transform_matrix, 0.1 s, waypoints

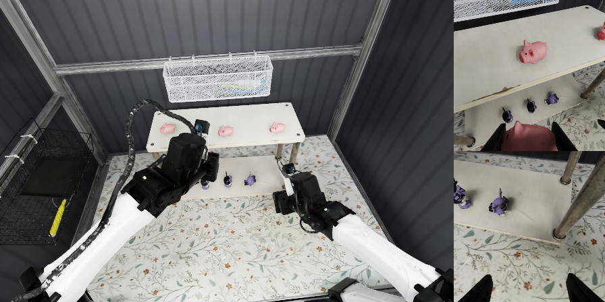R 320 -203 175, 75 13 -65, 18 -98 0, 71. L 343 32 376, 81 -35 -47, -40 -92 0, 42. Camera -120 10 874, 69 -4 -72, -10 -99 -4
right matrix: 0.639 0.181 0.747 0.320 0.121 -0.984 0.134 -0.203 0.759 0.005 -0.651 0.175; gripper: 0.071
left matrix: 0.432 -0.397 0.810 0.343 -0.187 -0.918 -0.351 0.032 0.882 0.000 -0.471 0.376; gripper: 0.042

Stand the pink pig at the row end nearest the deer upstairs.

right matrix: 0.646 0.187 0.740 0.319 0.130 -0.982 0.135 -0.203 0.752 0.009 -0.659 0.175; gripper: 0.072
left matrix: 0.492 -0.168 0.854 0.379 -0.093 -0.986 -0.140 0.061 0.866 -0.011 -0.501 0.400; gripper: 0.038
